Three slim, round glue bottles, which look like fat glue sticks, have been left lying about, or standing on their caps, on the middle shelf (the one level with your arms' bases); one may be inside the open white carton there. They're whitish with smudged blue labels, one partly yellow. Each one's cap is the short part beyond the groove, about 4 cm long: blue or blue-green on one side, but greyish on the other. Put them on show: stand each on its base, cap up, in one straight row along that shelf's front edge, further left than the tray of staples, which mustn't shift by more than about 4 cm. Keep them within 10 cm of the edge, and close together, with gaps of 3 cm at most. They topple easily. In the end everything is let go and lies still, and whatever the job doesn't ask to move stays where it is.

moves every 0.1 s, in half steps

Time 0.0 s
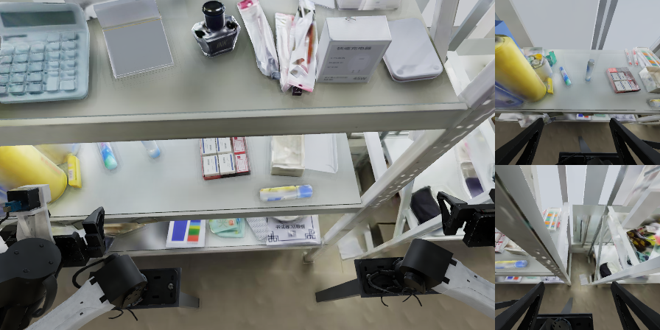C564 R603634302498554584600498504095 L424635294496553585600500504095

L508506507498494502500
L515512513494486504500
L526526536490474505500
L535532554486468505500
L531538572486470501493
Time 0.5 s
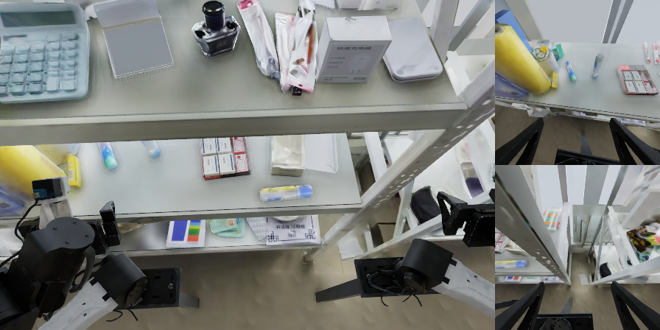C564 R603634302498554584600498504095 L426641298480560578598507520093

L523536580490468493493
L511528585497476490492
L522520594501498490500
L512520589501498490495
L501520582503496490500
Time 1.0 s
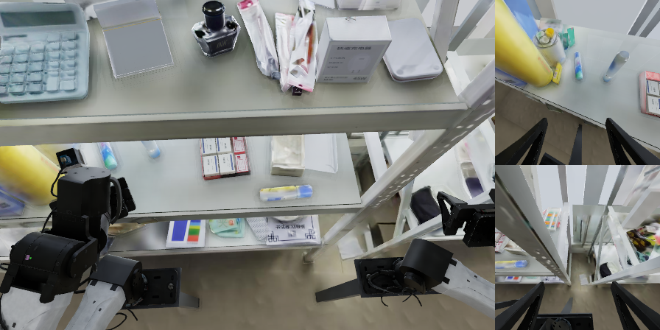C564 R603634302498554584600498504095 L425650311466568565591507540083

L497520580503500490495
L491522578505500490500
L483524579505500490494
L481526581505500488500
L470530592505500486493
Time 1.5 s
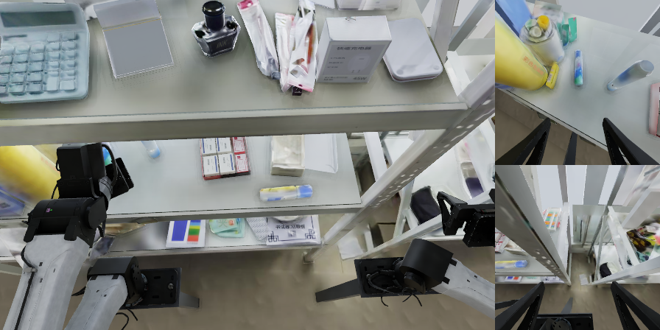C564 R603634302498554584600498504095 L420658323467574558589503546074

L463534600507502484494
L451538613509502481489
L444534623515504479492
L444532625519506481489
L444518627529508486493
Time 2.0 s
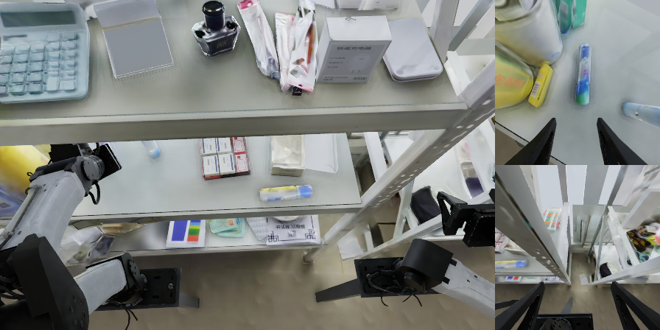C564 R603634302498554584600498504095 L410674337475583549585495552059

L461510604528508494500
L477510579524508500500
L490492555522508503500
L493482540518506503500
L496482526514506503500
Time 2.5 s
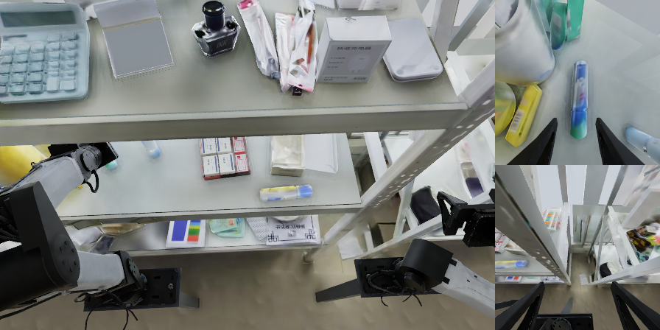C564 R603634302498554584600498504095 L405679348479579557586487550056

L497486516508504503500
L497490512506504502500
L497492510
L497492508
L498494506
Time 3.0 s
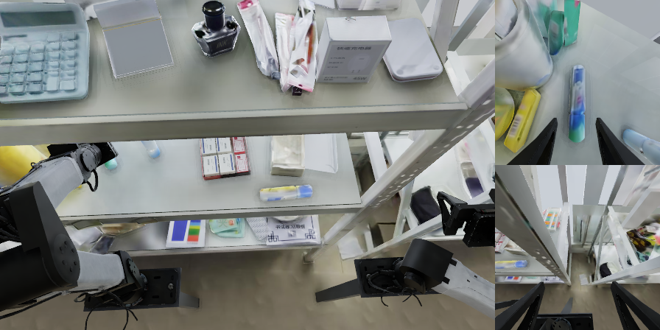C564 R603634302498554584600498504095 L405678350479578560587487548056

L498496504
hold
hold
L498506506
L497516510
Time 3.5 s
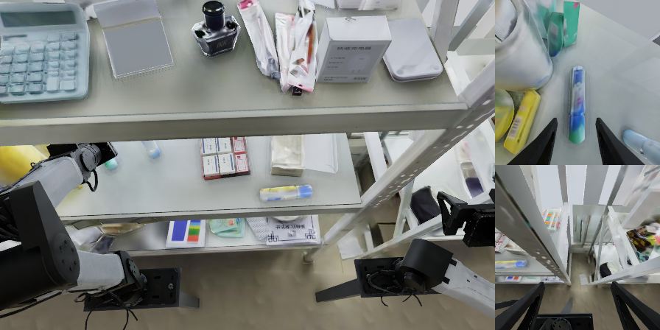C564 R603634302498554584600498504095 L405678350479577560587487548056

L499532518
L501542522
L501544522
L499540520
L499530514
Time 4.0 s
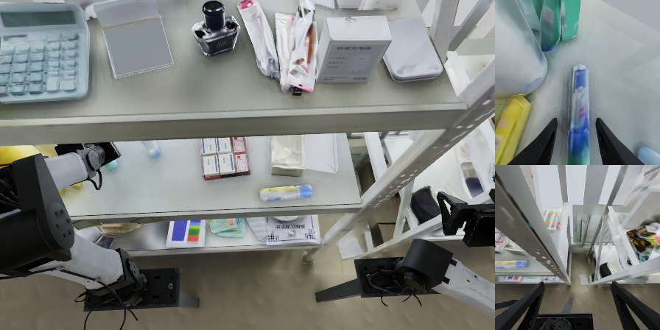C564 R603634302498554584600498504095 L403686354479578559587487548056

L501526510
L504518504502498500481
L506516498500498500481
L508514495500498498460
L509514491498500498463
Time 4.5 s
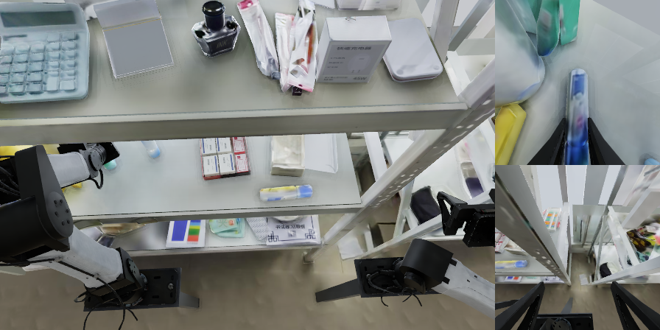C564 R603634302498554584600498504095 L403687356479576562587486547031

L511516489496500498470
L509516489496498498470
L509516489496498498470
L509516489
L511516489494500498490
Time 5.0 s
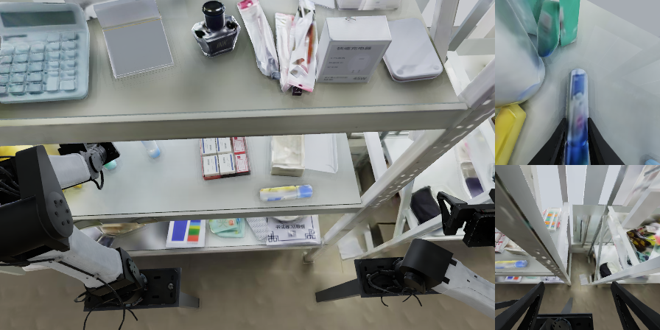C564 R603634302498554584600498504095 L402687356478575563587486547031

L511516489494500498490
L509514489492500495490
L507514488492500495490
L509516489492500495490
L507514488492500495490
L507514488492500495490
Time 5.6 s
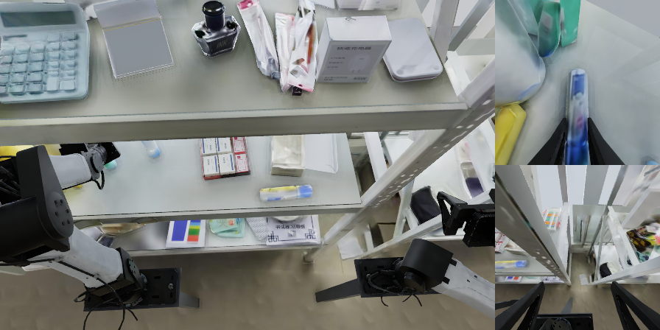C564 R603634302498554584600498504095 L403687356477575563587486548031

L507514488492500495490
L507514488492500497490
L507512490494500498490
L507512490494502498490
L507512490494502498490
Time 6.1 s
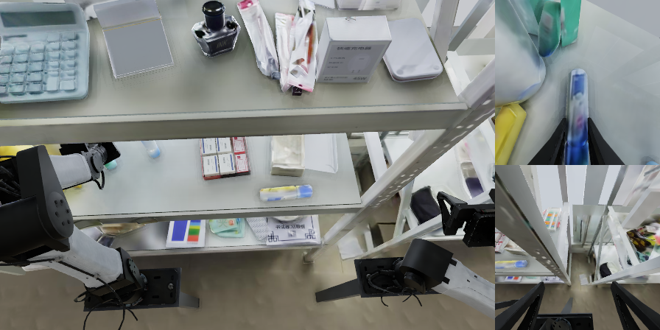C564 R603634302498554584600498504095 L403687356477575562587487548031

L507512490494502498490
L507512490494502498490
L507512490494502498490
L507512490494502498490
L507512490494502498490
L507512490
L507512490
L505496490494502500490
L505480490494504500490
L505462478487514515490
L502446472482524531490
L494436468477536549490
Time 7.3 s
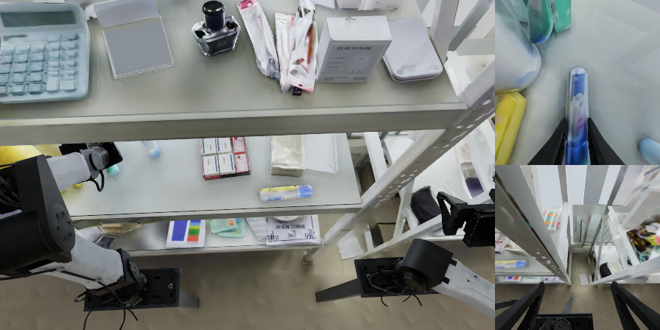C564 R603634302498554584600498504095 L407687351481582554591494541031

L484428473478544561490
L471420478480548569490
L465414486483552573490
L461408489485554573490
L458404493485554573490
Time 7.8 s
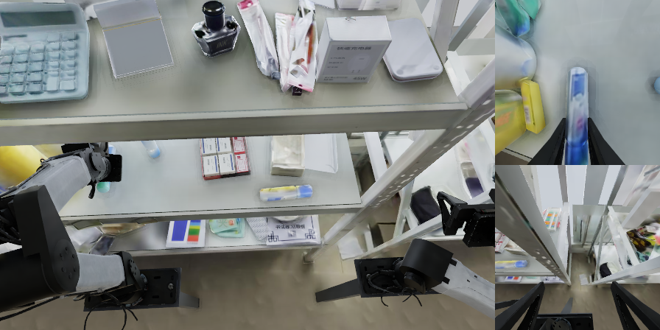C564 R603634302498554584600498504095 L409684338474589538596527504031

L458402497487556571490
L458402501487556571490
L460406505487558569490
L461410508486558567490
L465416512484560563490
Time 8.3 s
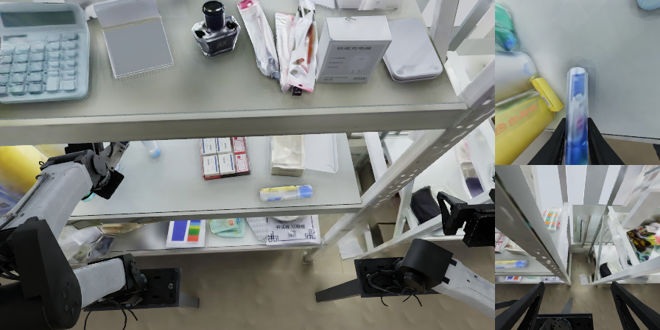C564 R603634302498554584600498504095 L409679328462589527577546457031

L469420514482560561490
L471424518482560559490
L473424520480560559490
L475428520476560557490
L477432519474560556490
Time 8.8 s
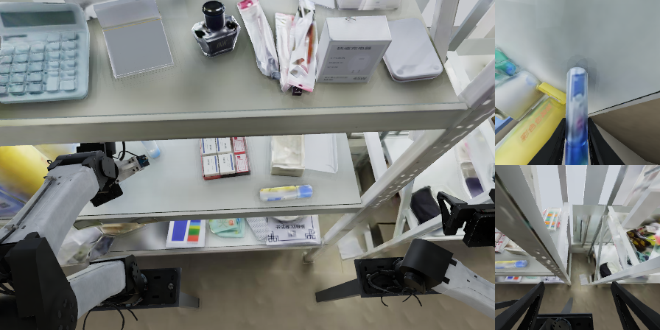C564 R603634302498554584600498504095 L410676323450584521539543418031

L479434517470560554490
L481436515468560554490
L481436515466558554490
L481436515464558554490
L481440521469552550490
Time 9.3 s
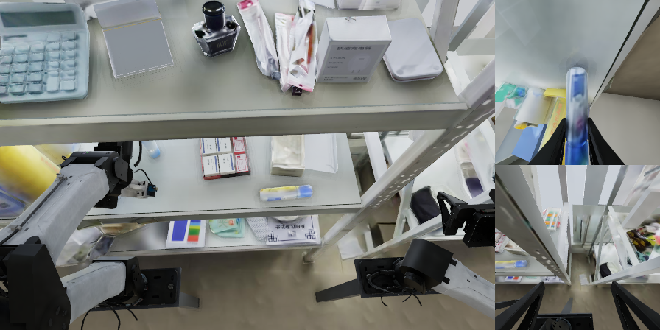C564 R603634302498554584600498504095 L411673319439578515492514401031

L482444529477548549490
L481458539491534540490
L481472541502524532490
L479482543515512523490
L483484545523506518490
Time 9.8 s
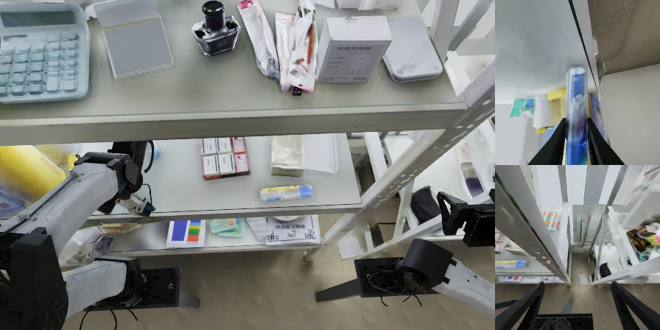C564 R603634302498554584600498504095 L410673317430570514471491405031

L487484543525502510490
L491484542526500506490
L493484540526500502490
L495484540526500500490
L496484538526500500490
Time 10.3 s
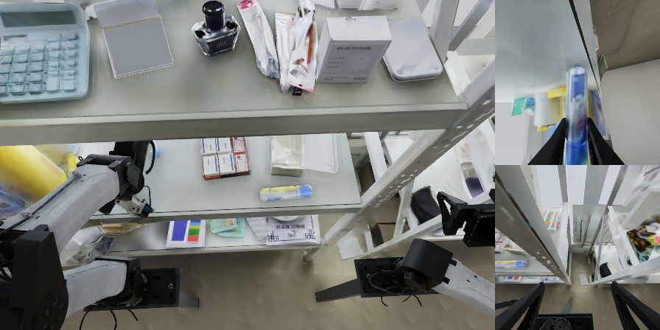C564 R603634302498554584600498504095 L409673318427567515470489405031

L496484538526498500490
L498484538526498498490
L500484536524498498490
L500484536524498498490
L500484532520498499490
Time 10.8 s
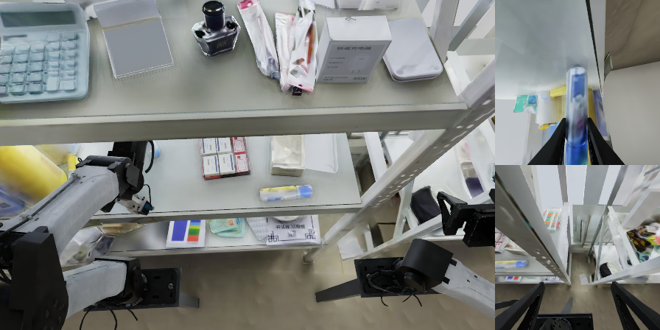C564 R603634302498554584600498504095 L409673320428567518469493405031

L498486524516498499490
L497486516510498503490
L495486508506498502490
L496488504
L496488502
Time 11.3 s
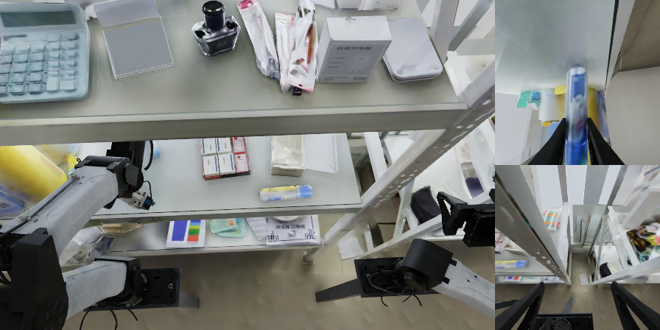C564 R603634302498554584600498504095 L409672322429567522470499405031

L496490502
L498492502
L498494500
L498498498
L498500496
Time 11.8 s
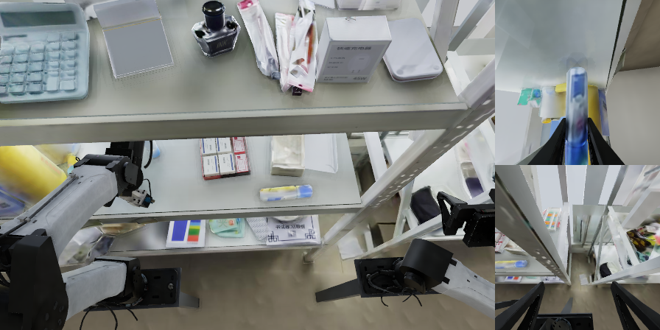C564 R603634302498554584600498504095 L409671323428566523470500405031

hold
hold
hold
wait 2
L500502500502500504490
L500504500501500508490
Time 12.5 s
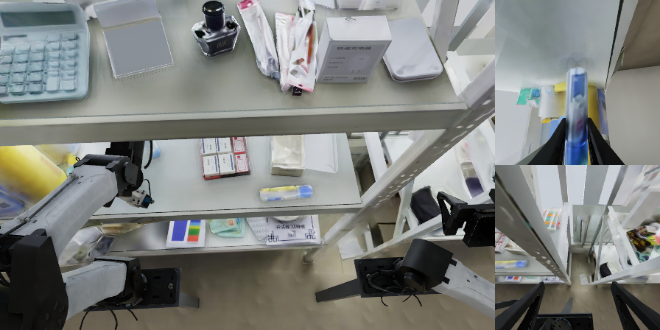C564 R603634302498554584600498504095 L409671323427565522471500404031

L500506500503500514490
L500510498505502518490
L502510496505502516490
L500506498507500514490
L500502502505500510490
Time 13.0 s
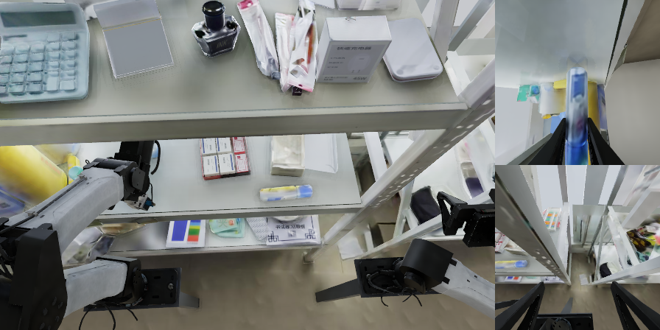C564 R603634302498554584600498504095 L409671323422558524470499405031

L500504500504500506490
L500506498
L500508496
L500508496
L500506498
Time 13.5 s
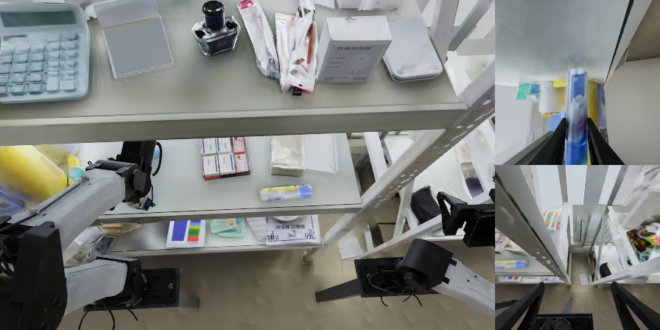C564 R603634302498554584600498504095 L408671322421556524470500404031

L502502500
hold
hold
hold
hold
L498502498500500500533
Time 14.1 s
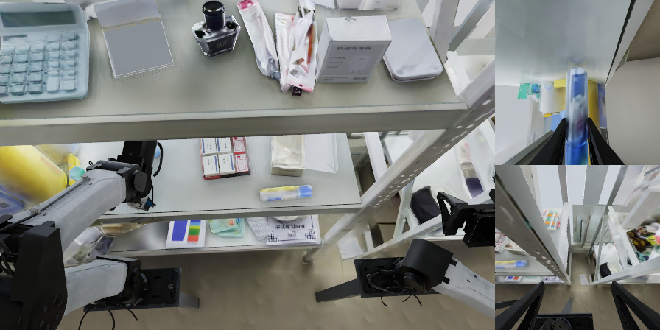C564 R603634302498554584600498504095 L409672323421556525470500405033

L498502498500500500533
L500500500500500500527
hold
hold
hold
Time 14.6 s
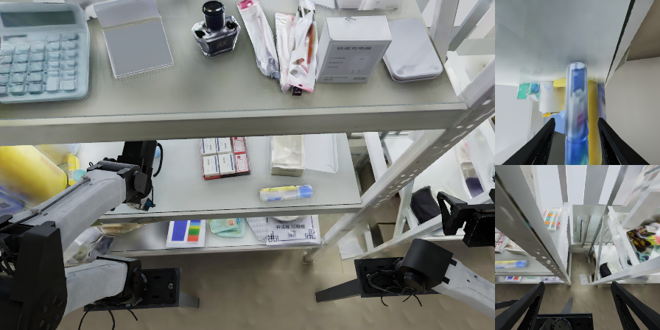C564 R603634302498554584600498504095 L408672322420555525470500405062

hold
L512494497
L522488495
L551480493500502496500
L573472493500502494500
L603484493501504486500
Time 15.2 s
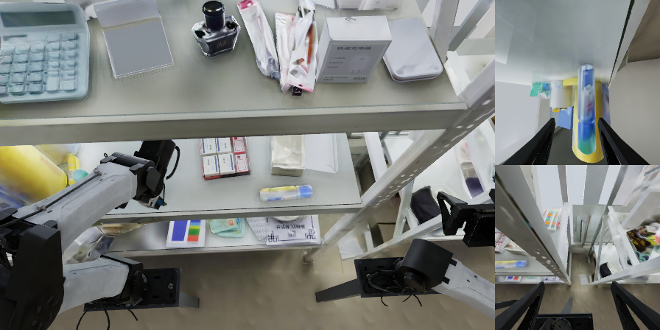C564 R603634302498554584600498504095 L419669325423556531464502407062

L617500488499504480500
L630516480496502474500
L638526475494498472500
L644524473494494470500
L646520469494492470500
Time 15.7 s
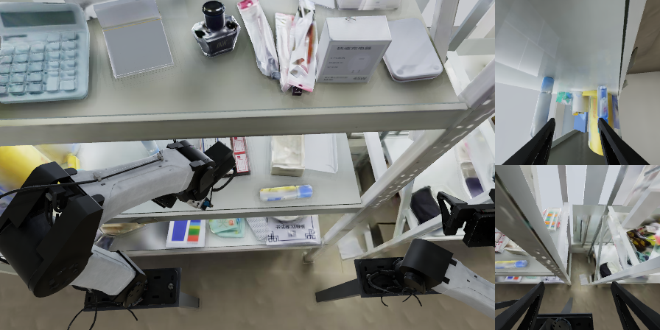C564 R603634302498554584600498504095 L449671326436566539455509411062

L644512469496490472500
L644508467494488474500
L640508469493484478500
L638508469491482479500
L632508470491482481500
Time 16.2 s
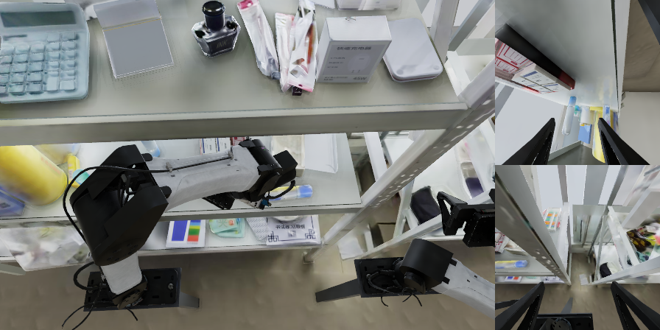C564 R603634302498554584600498504095 L483672325449576540458519411062

L630508470489482481500
L626504472489482481500
L624502474489482481500
L620496474489484479500
L618492474491486477500
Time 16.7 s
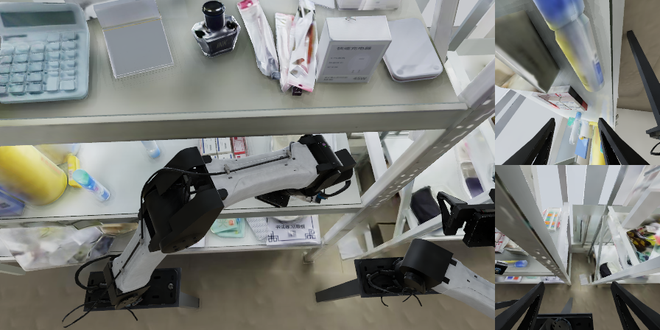C564 R603634302498554584600498504095 L514672325462584538467526409062

L612494473492488475500
L606502473492490475500
L562526476491492485500
L525548482490492493500
L499546486490494501500
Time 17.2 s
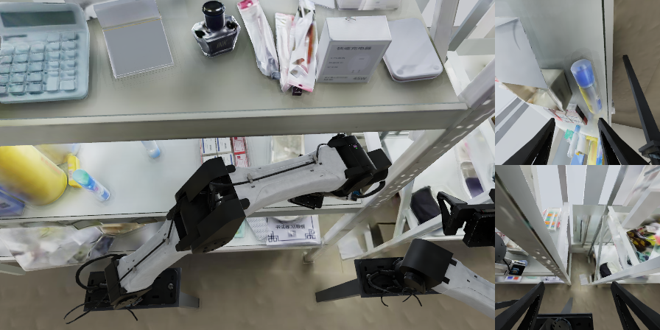C564 R603634302498554584600498504095 L530672323473589537474531409062

L499536492492496499500
L500524494492496499500
L499518492492496499500
L499516492494496500500
L499514492494496500500
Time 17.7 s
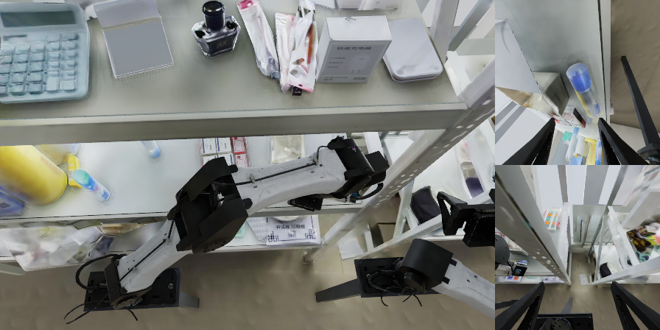C564 R603634302498554584600498504095 L531674323473589536474530408062

L498514494494498502500
L498512496
L498508498
hold
L500496500
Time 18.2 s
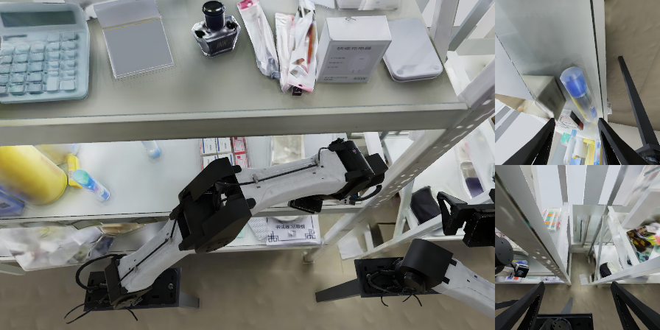C564 R603634302498554584600498504095 L531677322473590534475527407062

L500494500
L500494500
L500494502
L500494502
L500496502
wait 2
L498512502
L498526504500498500500
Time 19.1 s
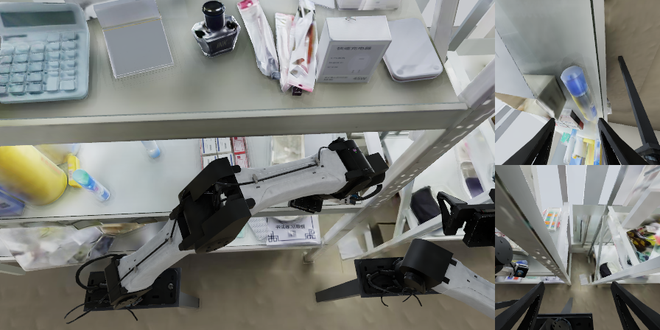C564 R603634302498554584600498504095 L531676322473590533475527407062

L496546506
L495562510
L495562512
L499554514
L503536512
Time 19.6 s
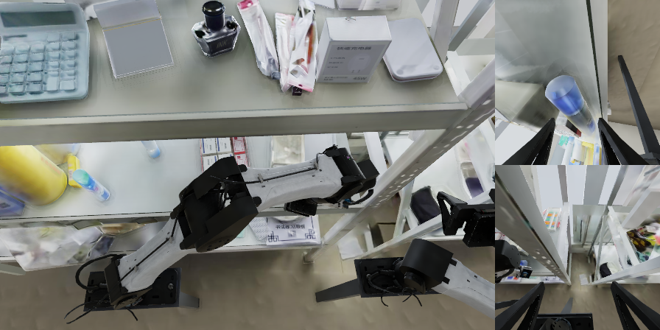C564 R603634302498554584600498504095 L529684322471590533475526407062

L505524510
L503520508502500496474
L500524506502500498474
L498522506500500500460
L498518506500500500463
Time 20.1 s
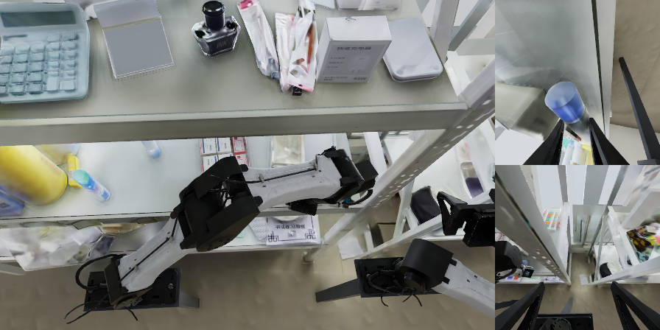C564 R603634302498554584600498504095 L530686323473590534476527407037

L498518504500500500465
L498518502498500500466
L498520502498500500467
L500520500498500500468
L500518500498500500468
L498518500
L498518500
L496518502
L496518502
L496518502
L496516502
L498516502
L496518502
L496518502
L496518502
L496518502
L496518502
L496518502
L496518502498500500515
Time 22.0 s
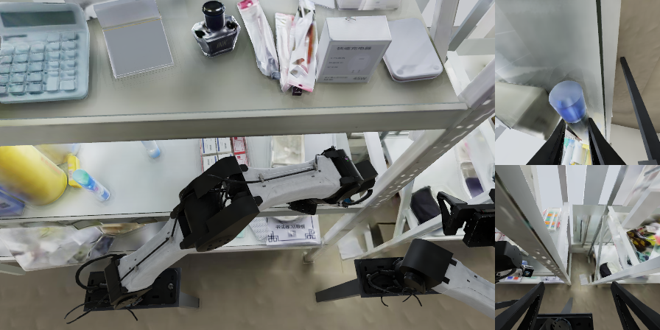C564 R603634302498554584600498504095 L529686323472590535476528407033

L498518502498500500515
L496518502498500502513
hold
L502492500
L502492500
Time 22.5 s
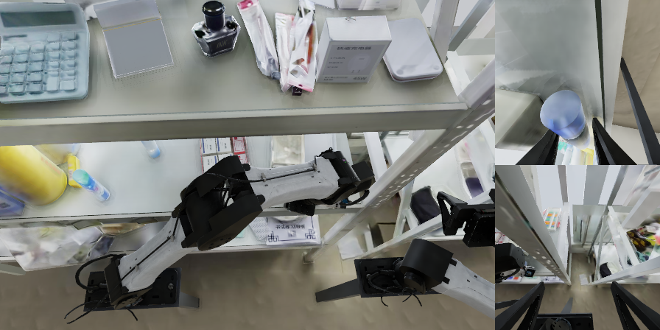C564 R603634302498554584600498504095 L529689323472590533476527407046

L506492502
L510492505
L510492503
L504492500
L500492500500500500460
L498492500500500500460
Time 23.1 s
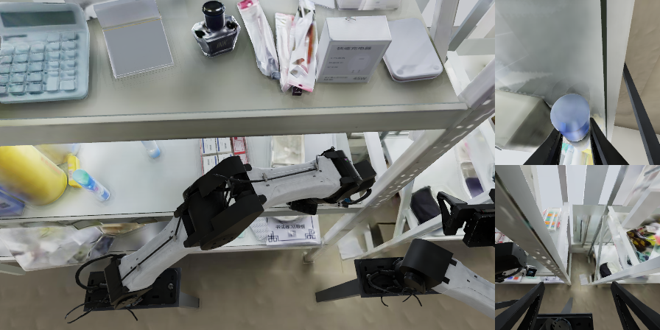C564 R603634302498554584600498504095 L531689324473590533476527407036

L498494500500500502465
L498492498500500502466
L498494498500500502467
L498494500500500500467
L500494500
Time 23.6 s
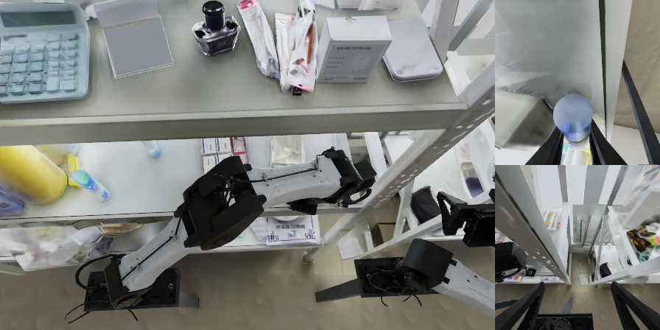C564 R603634302498554584600498504095 L530689324473590533476527407034

L500494500
L500494500
L502496500
L502494500
L502496500
L502496500
L502496500
L502496500
L502496500
L502496500
L502496502
L502496500
L502496500
L502496500
L498478502502498500490
L494460504504496498490
L465446508514482497490
L437438510524470496490
L407440516535456492490
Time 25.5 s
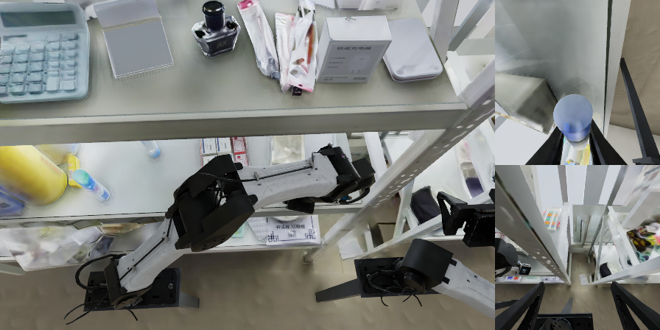C564 R603634302498554584600498504095 L525682323471589535483531407034

L392448523543446489490
L388460529547440483490
L392466533552440477490
L397466535554440471490
L401464536558440468490
